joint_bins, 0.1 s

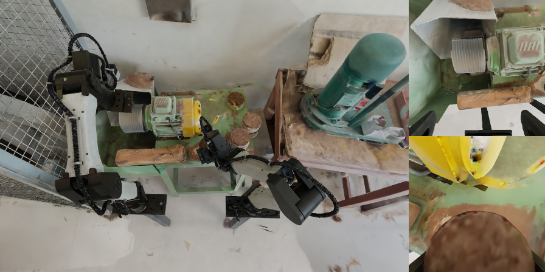R joints 41 71 24 -4 8 10, 237 -48 45, 56 31 -77, 48 -88 0, 84. L joints 12 78 97 -85 5 12, 274 268 295, 42 0 -91, -2 -100 -1, 94. Camera -161 -45 896, 47 2 -88, 3 -100 -1

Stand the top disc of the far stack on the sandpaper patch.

128 133 126 134 128 128 115 128 128 128 128 128 128 255
